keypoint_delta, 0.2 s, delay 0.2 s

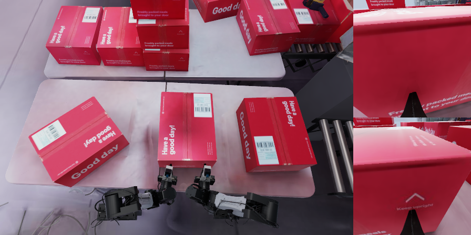R 160 1134 238, 12 21 97, 99 3 -13, 0. L -26 1148 241, 20 20 96, 98 4 -21, 0. Camera 1248, 1 91 42, 100 -1 0

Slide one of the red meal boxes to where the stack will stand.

R484487534487516496487518498 L496495535493502502492502501
